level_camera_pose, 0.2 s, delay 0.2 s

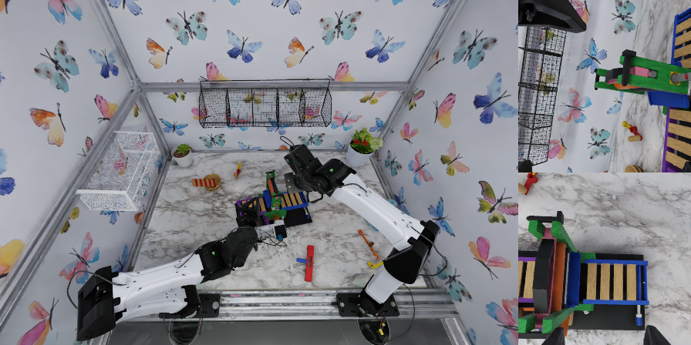R 126 616 461, -12 80 59, 97 -3 23, 52. L -2 642 357, 34 23 91, 20 93 -31, 94. Camera 881, 0 78 63, 100 0 0
R532654365488580559597497523052 L500660339534523591520593469094

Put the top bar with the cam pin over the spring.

R546655359486582555596496529052 L500660339534523591520593470095
